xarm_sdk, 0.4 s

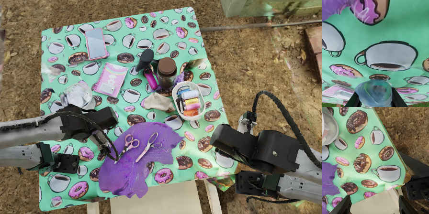R 100 -228 139, 23 3 -97, -28 -95 -9, 67. L 156 248 40, 32 13 -94, -55 83 -7, 41. Camera -17 -24 810, 33 4 -94, 10 -99 -1
right.set_servo_cartesian([100.3, -227.8, 139.3, -174.4, -11.9, -17.7])
right.set_gripper_position(609)
left.set_servo_cartesian([155.9, 248.4, 39.7, -175.9, 19.7, -145.0])
left.set_gripper_position(371)

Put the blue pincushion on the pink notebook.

right.set_servo_cartesian([100.3, -227.7, 139.3, -174.4, -11.8, -17.6])
right.set_gripper_position(613)
left.set_servo_cartesian([169.8, 187.4, 44.5, -171.5, 19.3, -137.1])
left.set_gripper_position(313)
